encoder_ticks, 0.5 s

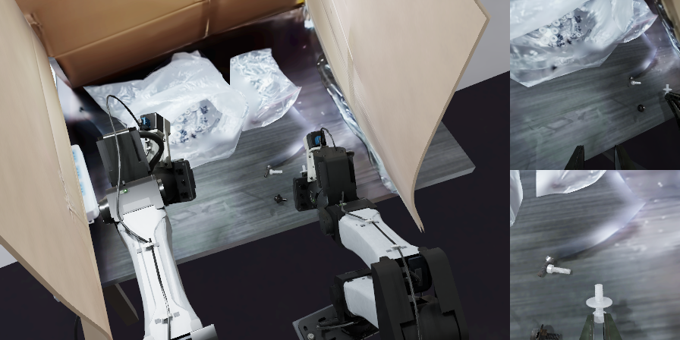R joints -10 60 16 0 -2 4, 279 -193 51, 72 -9 -69, -19 -98 -8, 9. L joints -4 71 61 -45 27 6, 306 52 200, 48 -49 -73, -40 -86 31, 24. Camera -188 130 1048, 46 -20 -86, -41 -91 0
1932,2731,2230,2054,2021,2093,9,2001,2852,2743,1531,2355,2115,24

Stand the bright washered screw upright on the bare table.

1943,2755,2214,2149,1820,1875,0,2025,3027,2779,1514,2522,2263,24
